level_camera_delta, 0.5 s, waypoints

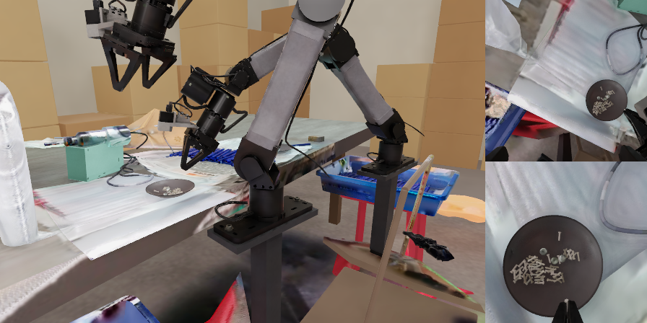R -142 205 726, -53 82 -21, -32 3 95, 2. L -198 6 583, -40 91 10, 23 -1 97, 92. Camera 267, 0 27 96, 100 2 0

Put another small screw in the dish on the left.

R476532499501507508498 L500500500500500500500
